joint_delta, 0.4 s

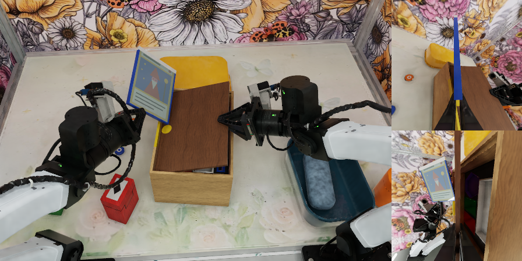R joints 26 76 32 20 -37 70, 283 -50 173, 39 86 -32, -4 -33 -94, 6. L joints -24 57 20 24 9 -37, 300 140 192, 81 -54 -23, -31 -72 62, 7. Camera -240 47 813, 61 -4 -79, -6 -100 0

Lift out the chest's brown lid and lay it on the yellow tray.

R499498501488499496494 L511448606293518510493
